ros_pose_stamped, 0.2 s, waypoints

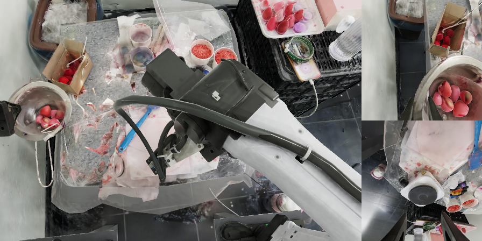R 234 -86 194, 14 -14 -98, 85 52 5, 44. L 334 323 136, 56 -13 -82, -6 -99 12, 17. Camera 118 1 682, 28 -8 -96, -10 -99 5
right_pose: {position: {x: 0.2342, y: -0.0859, z: 0.1942}, orientation: {x: 0.489, y: 0.866, z: -0.026, w: 0.096}}
right_gripper: {position: 0.0437}
left_pose: {position: {x: 0.3336, y: 0.3229, z: 0.1358}, orientation: {x: 0.954, y: -0.010, z: 0.292, w: 0.064}}
left_gripper: {position: 0.0171}

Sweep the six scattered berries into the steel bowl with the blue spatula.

right_pose: {position: {x: 0.2272, y: -0.0963, z: 0.1954}, orientation: {x: 0.494, y: 0.864, z: -0.033, w: 0.090}}
right_gripper: {position: 0.0462}
left_pose: {position: {x: 0.3378, y: 0.3168, z: 0.1448}, orientation: {x: 0.952, y: -0.011, z: 0.295, w: 0.078}}
left_gripper: {position: 0.0006}
